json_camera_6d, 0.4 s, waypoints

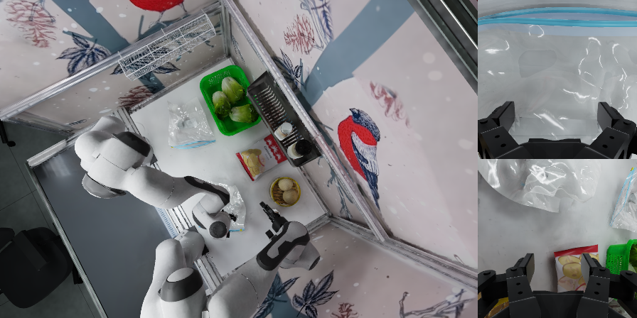R 128 244 990, -48 -45 75, -37 -67 -64, 50. L -82 309 1104, 0 9 100, -99 -11 1, 85. Camera 1177, 0 -9 -100
{"right": {"position": [0.128, 0.244, 0.990], "rotation": [-0.793, 0.590, -0.151, -0.374, -0.668, -0.644], "gripper": 0.050}, "left": {"position": [-0.082, 0.309, 1.104], "rotation": [-0.110, 0.990, -0.091, -0.994, -0.109, 0.010], "gripper": 0.085}}

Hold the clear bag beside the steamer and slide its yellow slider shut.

{"right": {"position": [0.128, 0.244, 0.989], "rotation": [-0.795, 0.588, -0.149, -0.375, -0.670, -0.640], "gripper": 0.050}, "left": {"position": [-0.075, 0.316, 1.131], "rotation": [-0.127, 0.988, -0.092, -0.992, -0.126, 0.013], "gripper": 0.085}}
